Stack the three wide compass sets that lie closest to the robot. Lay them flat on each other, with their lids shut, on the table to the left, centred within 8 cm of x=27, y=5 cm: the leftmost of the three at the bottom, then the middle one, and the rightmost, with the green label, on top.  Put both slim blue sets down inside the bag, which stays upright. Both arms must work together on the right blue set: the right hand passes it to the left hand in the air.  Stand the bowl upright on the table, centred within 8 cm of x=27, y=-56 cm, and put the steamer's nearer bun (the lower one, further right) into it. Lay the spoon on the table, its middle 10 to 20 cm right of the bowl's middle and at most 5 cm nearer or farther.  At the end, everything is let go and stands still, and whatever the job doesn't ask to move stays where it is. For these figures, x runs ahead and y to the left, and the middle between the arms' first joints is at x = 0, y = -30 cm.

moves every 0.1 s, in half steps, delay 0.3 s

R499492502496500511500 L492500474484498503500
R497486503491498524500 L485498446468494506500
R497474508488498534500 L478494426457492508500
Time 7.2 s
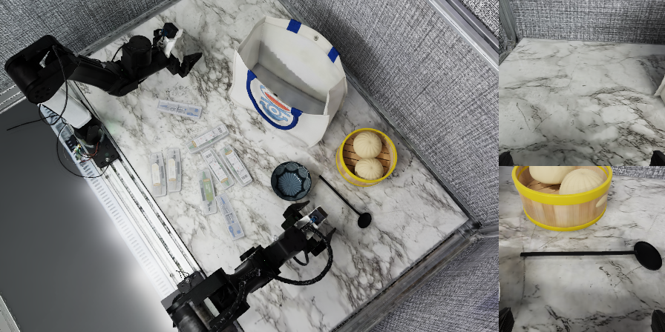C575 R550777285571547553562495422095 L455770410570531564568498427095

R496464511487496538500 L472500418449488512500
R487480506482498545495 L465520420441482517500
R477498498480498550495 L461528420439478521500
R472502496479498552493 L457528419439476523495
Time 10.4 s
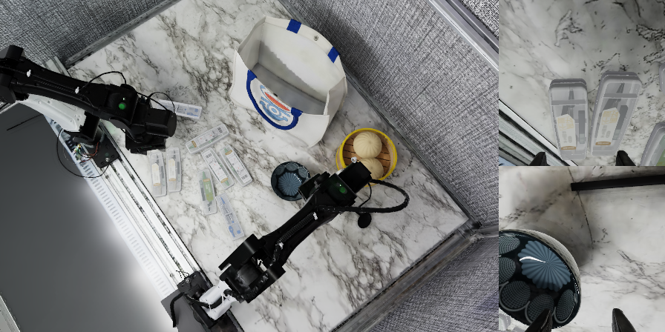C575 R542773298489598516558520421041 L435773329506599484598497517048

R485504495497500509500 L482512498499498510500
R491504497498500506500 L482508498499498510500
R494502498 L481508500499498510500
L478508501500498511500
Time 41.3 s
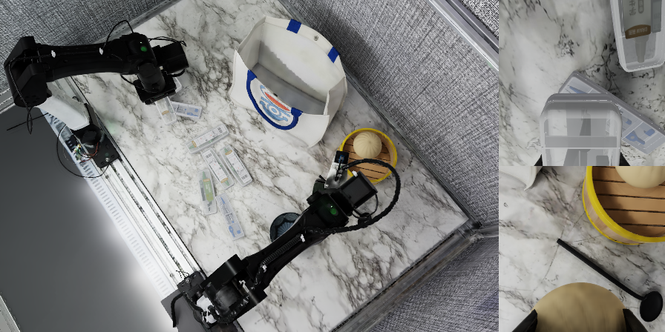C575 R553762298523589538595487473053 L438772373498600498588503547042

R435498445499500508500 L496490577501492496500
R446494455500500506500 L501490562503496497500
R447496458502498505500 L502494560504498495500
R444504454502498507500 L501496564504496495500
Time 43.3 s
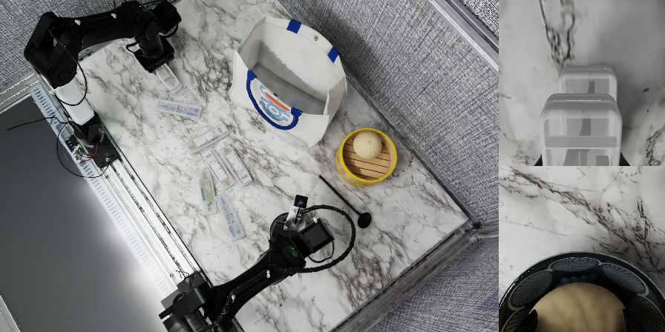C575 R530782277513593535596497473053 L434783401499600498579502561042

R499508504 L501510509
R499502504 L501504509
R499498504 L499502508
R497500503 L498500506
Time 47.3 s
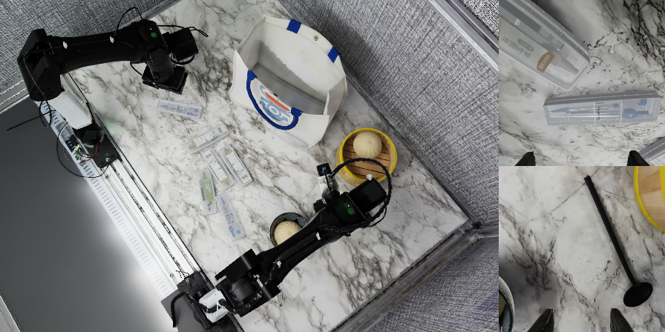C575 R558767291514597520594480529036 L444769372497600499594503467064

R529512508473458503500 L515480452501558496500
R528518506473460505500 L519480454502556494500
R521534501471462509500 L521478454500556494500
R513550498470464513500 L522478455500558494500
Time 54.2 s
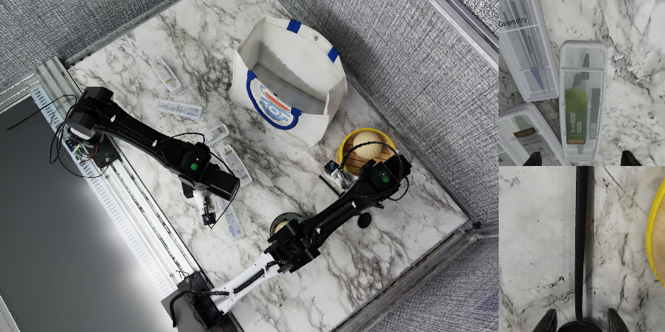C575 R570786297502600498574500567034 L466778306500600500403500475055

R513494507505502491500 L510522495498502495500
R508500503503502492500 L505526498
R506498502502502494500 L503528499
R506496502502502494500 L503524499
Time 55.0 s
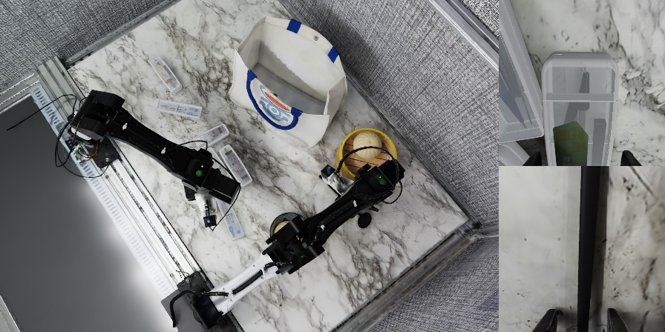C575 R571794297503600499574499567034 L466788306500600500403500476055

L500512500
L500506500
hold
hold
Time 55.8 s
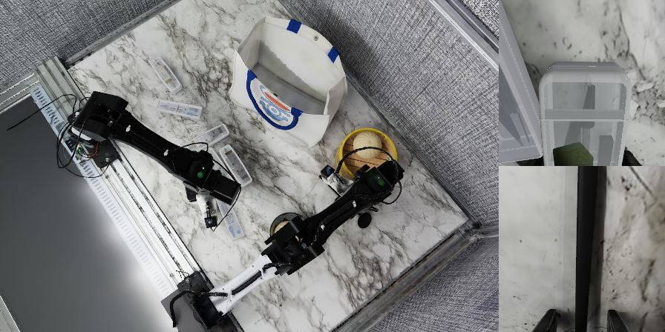C575 R571794297504600499574497567034 L466791306501600500403501476055

hold
hold
R500498500500500500494 L500500500500500500494
R501498498500500500494 L500500500500500500494
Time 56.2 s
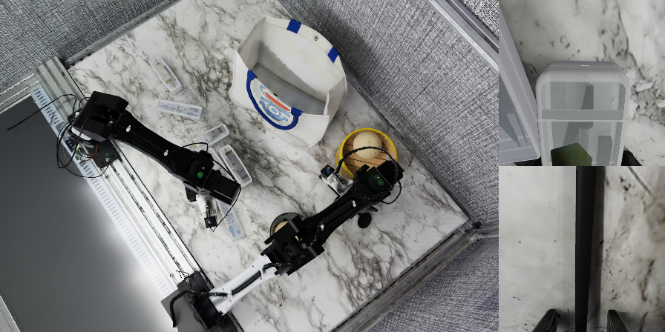C575 R571794297504600499575497567034 L466791306500600500403500476055

R500498500500500500488 L500500500500500500488
R498498499500500500488 L500500500500500500488
R498498499499500502488 L500500500500500500488
R497496497499500502490 L500500500500500500488
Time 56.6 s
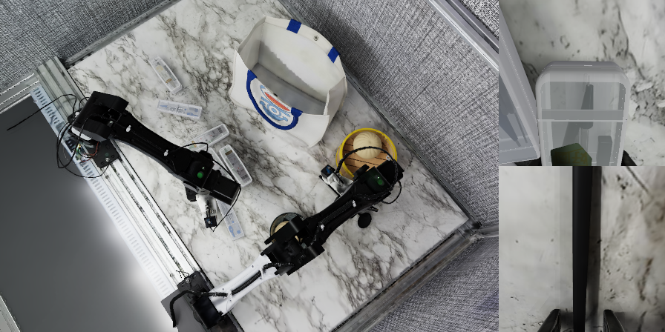C575 R572794297505600499575497566024 L466791306500600500403500476045

R495496496499500502492 L500500500500500500494
R494498498499500502494 L500500500500500500494
R494498498499500502495 L500500500500500500494
R494498498499500502495 L500500500500500500504
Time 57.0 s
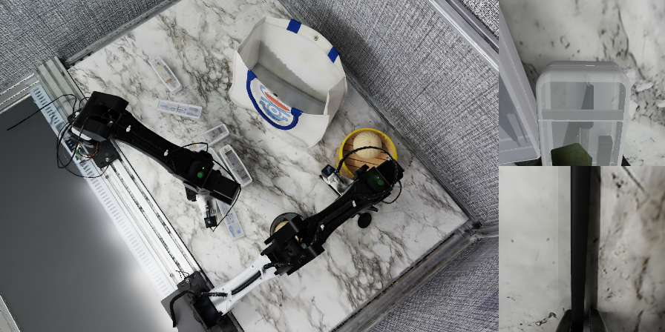C575 R572794297506600500575496566007 L466791306500600500403500476043

R494496498499500502495
R495468496499500502504 L500474500
R495438496 L500448500
R488412481502512501500 L493418519500498500500
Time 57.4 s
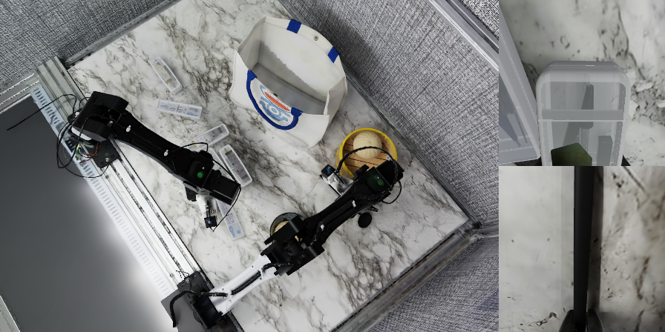C575 R572794297506600500575496566006 L466791306500600500403500476043

R479402463502526501500 L490392535499496497500
R467430444501536504500 L479396558499494496500
R468450442501540504500 L477406577498490493500
R478472448501538504500 L475430576499490496500
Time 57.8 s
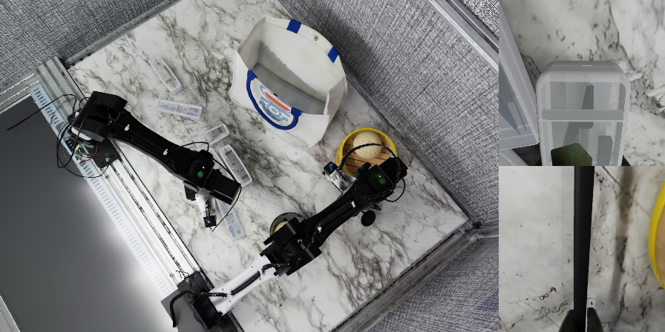C575 R572785297508600501577493563006 L464786307498600501403498476043

R488486455504540501500 L465454581500490500500
R490492458504540499500 L463466580500492500500
R490490462504538499500 L466468577501494498500
R494484464505538498500 L470464577499492496500
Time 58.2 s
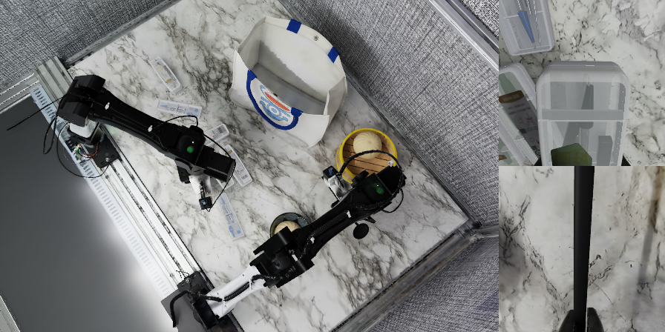C575 R566779288505600498587496548006 L461776319500600500405500470043

R496484464506540496500 L472462577500494494500
R492488463505538498500 L471466575499494496500
R492488463505540498500 L468468578499494496500
R493490461505540498500 L468472578499494496500
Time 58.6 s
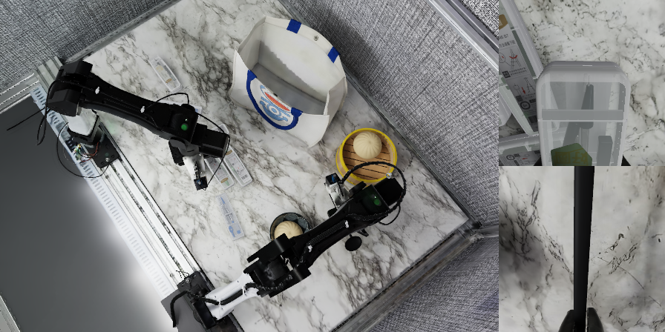C575 R563779281504600496595497531006 L456774331499600501407499464043

R492492463505538498500 L467474573499494496500
R492492463505538498500 L469474576499494496500
R492492463505540498500 L466474577501494496500
R491492465505536498500 L467476573
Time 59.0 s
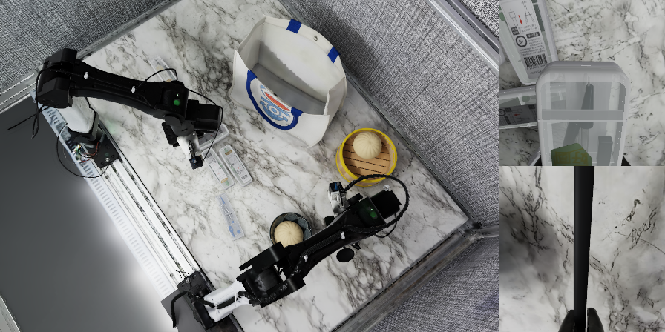C575 R560778273504600495599497513006 L451772344499600500409499459043

R490494462505538498500 L465476575501496498500
R491494461505540498500 L464476576501496498500
R492496463504538499500 L464478572501496498500
R492496463505538498500 L464480572501496496500
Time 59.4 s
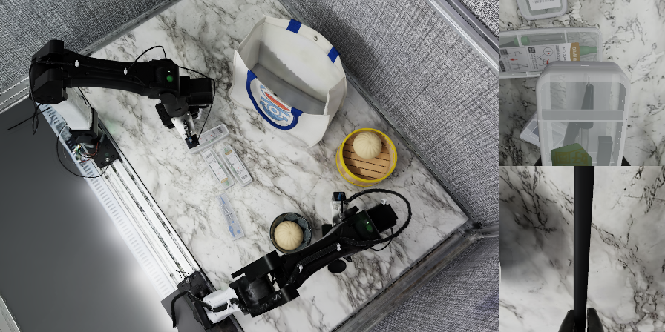C575 R558778267503600494600496495006 L447771356499600500411499454043

R490498462505538498500 L461480573501496496500
R489498464504536499500 L464480570
R491498465505538498500 L466482573501496498500
R492500463505540498500 L466482573501498498500
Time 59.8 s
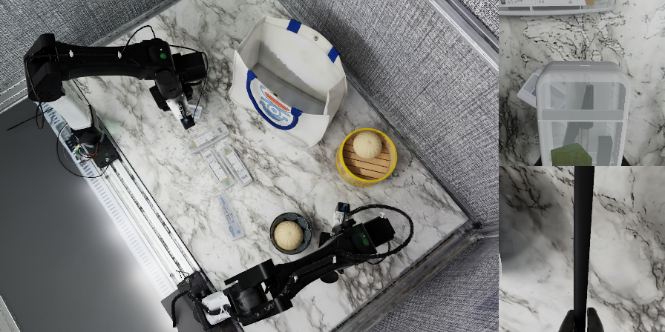C575 R555779259502600493597496476006 L442770368500600499414499448043

R489502464504536499500 L467484569501496498500
R492502463504538499500 L470488572501496498500
R492506463505538498500 L473490575503498499500
R489508464504536499500 L476492574503498499500
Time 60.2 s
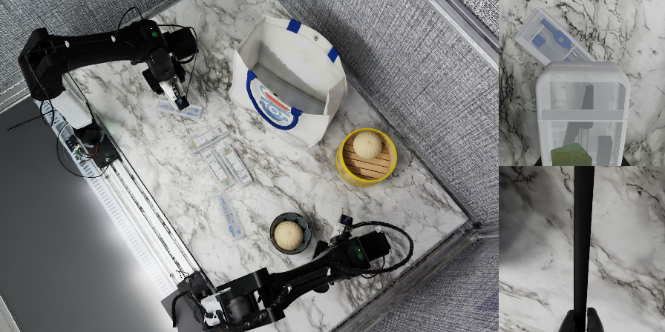C575 R552779252501600493591496459006 L436770381500600499418499443043

R489520464505538498500 L480508569503498497500
R494528468505536498500 L485518560
R494532470505534498500 L491524554503500497500
R504520484505524498500 L495516537
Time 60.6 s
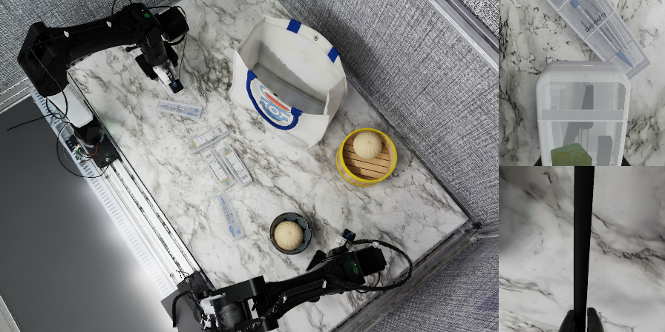C575 R549782245500600492582496443006 L431771391499600498420498440043

R510518495506514496500 L497518520
R514518503506508494500 L499516508
R508526501506506496500 L498518506
R508526501505504498500 L498518506
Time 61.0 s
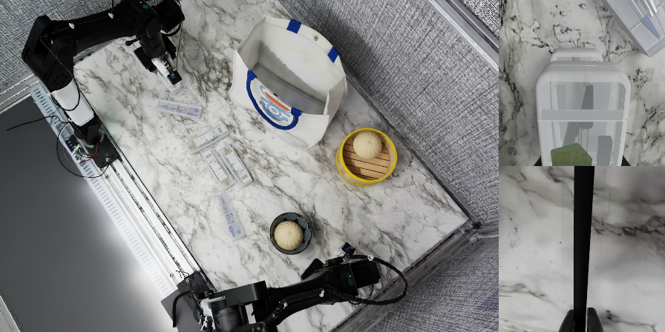C575 R547786241498600492574496433007 L430775398500600499420499439043

R510522501505504498500 L499514508
R512520502 L499514508
R508524501 L498512506
R506526502 L498514506
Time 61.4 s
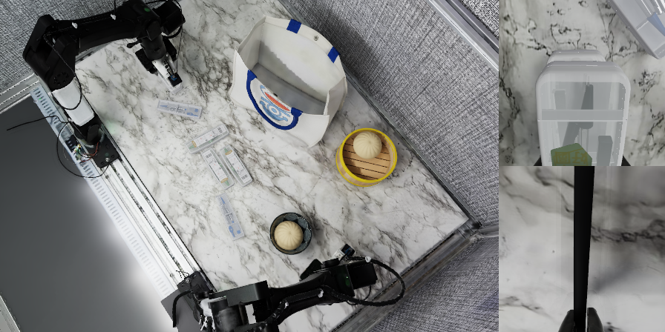C575 R547790241500600492573495431007 L430778397500600499420499440043

R504526501 L498510506
R502524501504502506500 L498506506
R502520501504502506500 L498502506
R499516502502502505500 L496498505
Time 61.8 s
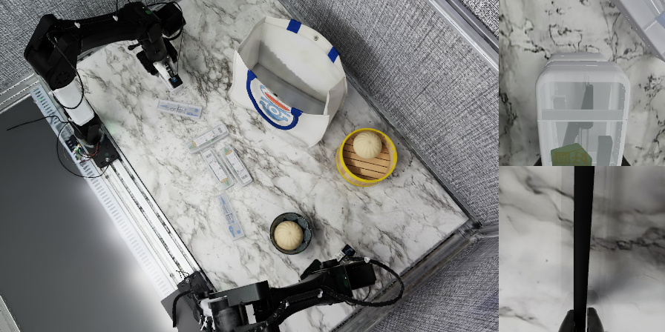C575 R547791241502600493572494431007 L430781398500600499420500440043

R499514502502502505500 L496498505
R499514502502502505500 L495498502
R499514502502500505500 L495498502
R499514502502500505500 L495498502
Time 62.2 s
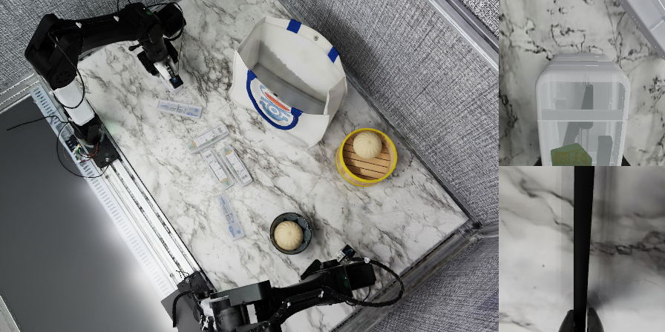C575 R548792241502600493572494431007 L430781398501600499420500440043

R499514502502500505500 L495498502
R499514502502500505500 L495498502
R499514502502500505500 L495498502
R497514501502500505500 L497498503
R497512501502500505500 L497498503
R500506500 L497498503
R500504500 L497498503
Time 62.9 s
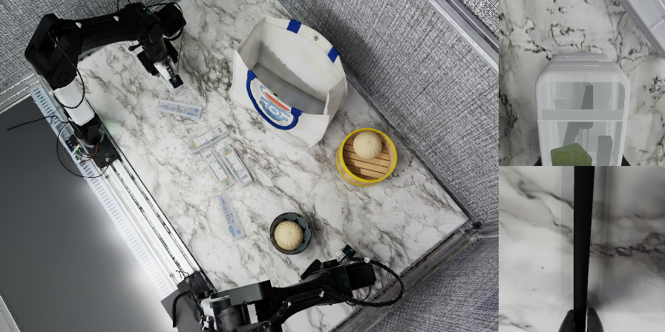C575 R548793241501600493572495431007 L430781398501600499420500440043

R500504500 L497498503
R500504500 L497498503
R500504500 L497498501
R500504500
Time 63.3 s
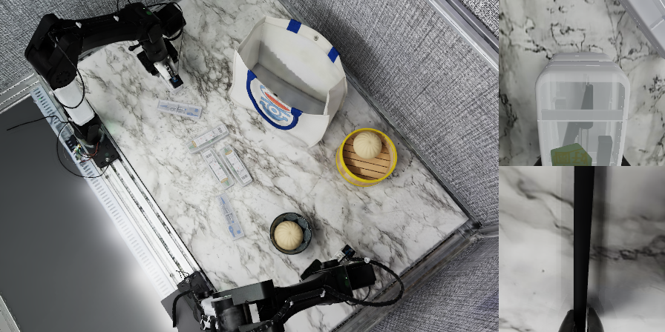C575 R547793241501600494572495430007 L430781398501600499420500440043

hold
hold
hold
hold
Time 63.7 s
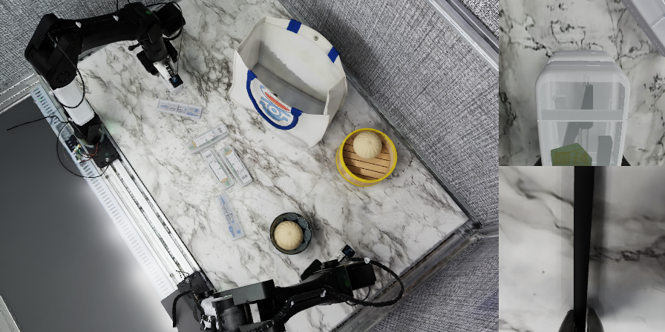C575 R547794241500600494572496430007 L430781398501600499420500440043

R503500499500500500523 L498498499500500500523
R503500499500500500523 L498498499500500500523
R503500499500500500515 L498498499502500501515
R506500496
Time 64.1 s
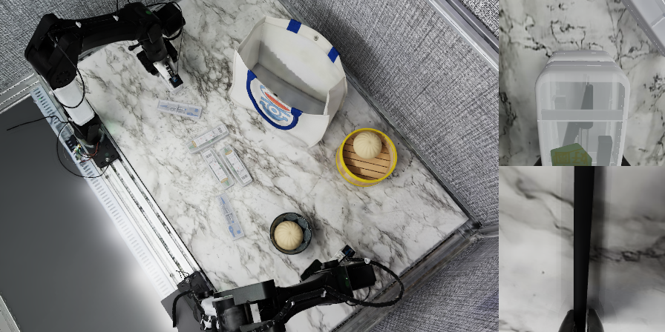C575 R547794241499600495571497430014 L430781398501600499420500440050

R506500496
R506500496
R506466496 L498474499
R504434495 L500450500
R483404507500486500500 L506420494501494498500
R457388519504474501500 L514394490503490497500
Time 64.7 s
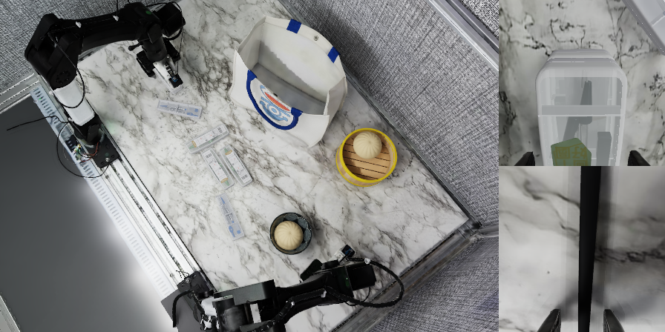C575 R547793241499600496571498430028 L430781398500600499420500440065

R428398529508460503508 L523406470503478497500
R414418539511452504508 L531426449500470500500
R429450532511462506500 L519460454497472503500
R423468530510462508506 L522472457497466501500
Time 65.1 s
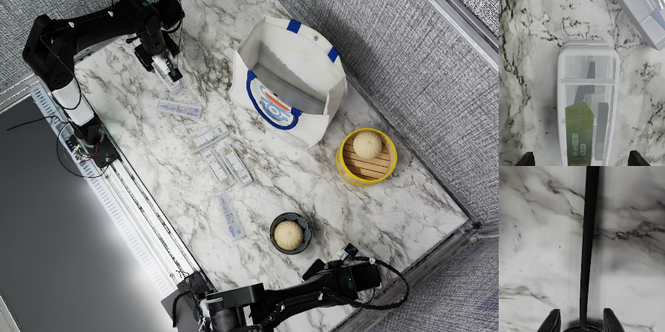C575 R545781243500600497576498435032 L432770398502600501422502437065

R416476532512458508506 L528476457500460500500
R404474542515450505509 L541476451501454498500
R402468548518446502506 L549476447503452497500
R403472550518446502509 L548482449501450496500
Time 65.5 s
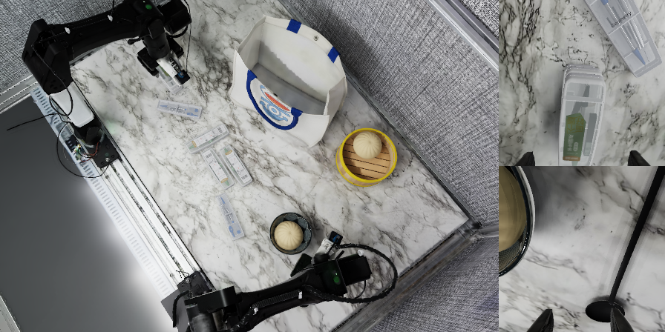C575 R536775248499600502587502451041 L435766390499600499430499428065

R404476549518448502506 L547486451501448496500
R404482549518448502508 L549492452501448496500
R405482547521448501505 L552498451501446498500
R404484549522448499505 L552506451501446498500
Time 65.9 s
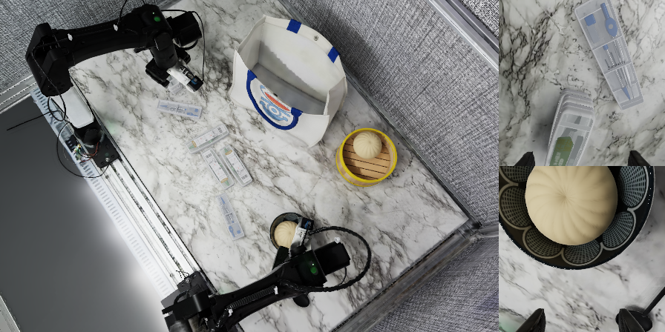C575 R524771256498600510597505476053 L442764380499600500445500417065

R407486547522450497500 L554510451501446498500
R408492550522450497500 L552528457501450496500
R412494549523452495500 L551544463502454494500
R440494536518466496500 L542536479502466494500
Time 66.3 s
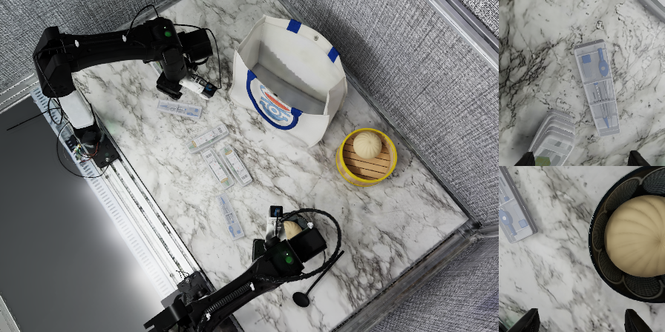C575 R510769264495598517600505503059 L449765371498600500463499407065

R450502533518472496500 L527540490502476494500
R456510533517474493500 L520536499502484494500
R452516534517472493500 L515536499501490496500
R462510529517478495500 L517530500501492496500
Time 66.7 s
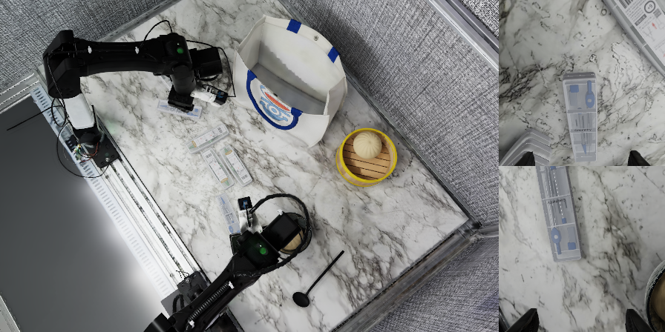C575 R500769270492597523597503523059 L454770365498600501478500402065

R479510522515488495500 L516520502501494496500
R488514517512492496500 L513512500501496496500
R489516513510494497500 L510508501
R490514511510496497500 L508508501
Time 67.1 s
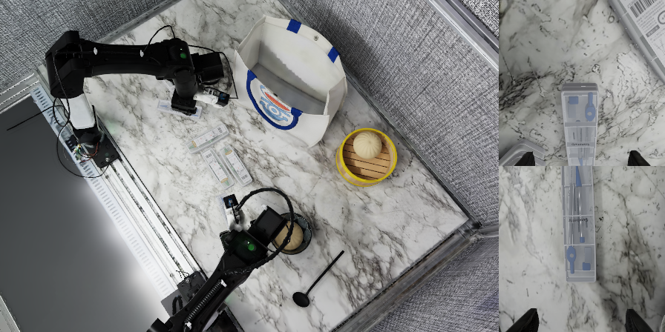C575 R494773274491596526594500534059 L454774365498600501482500402065

R492512512509496499500 L508508501
R490514509507496498500 L509506499
R490512509507496498500 L509506499
R490512509506496500500 L509506499
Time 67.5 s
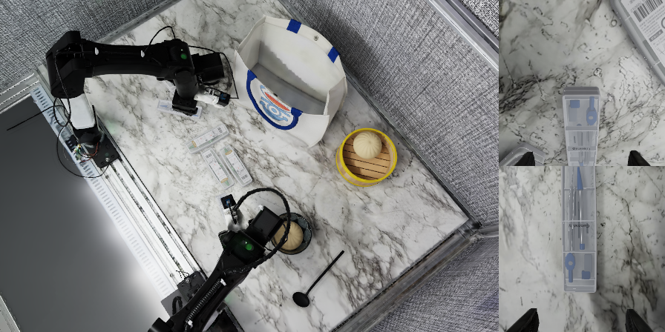C575 R493776274491596528593498536059 L455775366499600501482501402065

R491506507506496500500 L508506501
R491502507506498500500 L508506501
R492502506 L506506500
R490500503 L506506500
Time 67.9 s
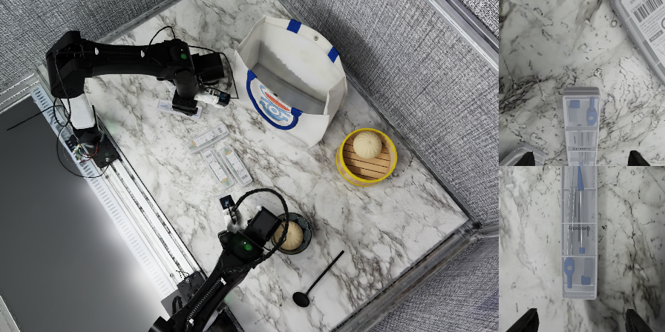C575 R493778275492595529593497536059 L455775366499600501482501402065

R490500503 L504506499
R490498503 L504506499
R490498503 L504506499
R490500503 L504504499
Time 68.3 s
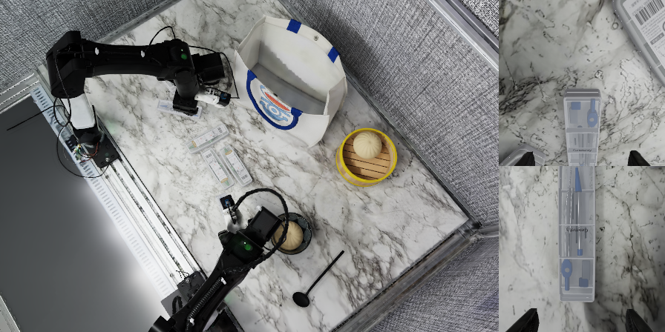C575 R493778275492595529593497536059 L455775366499600501482501402065

R490498503 L504504499
R490498503 L503504499
R489498502 L504504499
R489500502 L503504499
R489498502 L503504499
R489500502 L503504499
R489498502 L503504499
R489498502
R489498502
R489498502
R489498502
R490498503
